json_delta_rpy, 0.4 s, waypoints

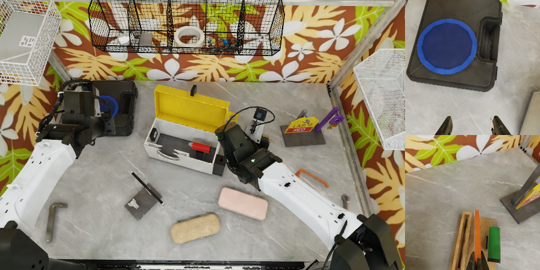R 408 -168 176, 75 -37 -55, -41 -91 5, 5. L 444 304 177, 62 10 -78, 17 -99 0, 38. Camera 66 -2 834, 46 -1 -89, 1 -100 1

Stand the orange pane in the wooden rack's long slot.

{"right": {"position": {"x": 37.4, "y": 3.4, "z": 11.6}, "rotation": {"roll": 1.3, "pitch": -7.8, "yaw": -5.6}, "grip": 0.00}, "left": {"position": {"x": -0.1, "y": -0.1, "z": 0.2}}}
